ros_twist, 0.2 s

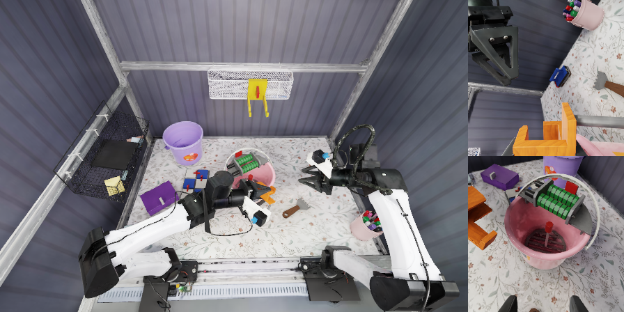R 233 -188 320, 43 73 -53, 89 -46 8, 41. L 175 -46 301, 24 -93 -26, -39 15 -91, 37. Camera -141 71 878, 64 -2 -76, -2 -100 1

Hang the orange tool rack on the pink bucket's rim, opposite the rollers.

right_twist: {linear: {x: 0.002, y: -0.085, z: -0.019}, angular: {x: -0.16, y: 0.20, z: -0.64}}
right_gripper: {position: 0.041}
left_twist: {linear: {x: -0.010, y: -0.027, z: -0.003}, angular: {x: 0.19, y: 0.50, z: 0.41}}
left_gripper: {position: 0.000}
